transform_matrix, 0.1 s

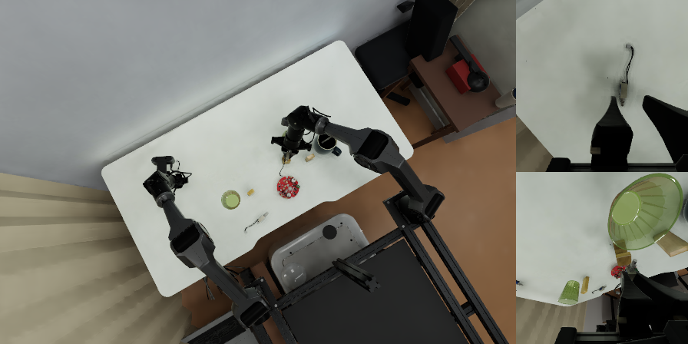R 373 -55 103, -28 25 -93, -66 -75 0, 12. L 513 379 55, 14 -5 -99, -43 -90 -1, 44. Camera 225 162 1258, 13 -7 -99, -50 -87 0
right matrix: 0.692 -0.664 -0.284 0.373 -0.615 -0.748 0.249 -0.055 -0.378 0.002 -0.926 0.103; gripper: 0.012
left matrix: 0.893 -0.427 0.141 0.513 -0.424 -0.904 -0.055 0.379 0.150 -0.011 -0.989 0.055; gripper: 0.044

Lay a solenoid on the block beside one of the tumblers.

right matrix: 0.702 -0.657 -0.275 0.373 -0.608 -0.754 0.249 -0.053 -0.371 -0.008 -0.929 0.090; gripper: 0.000
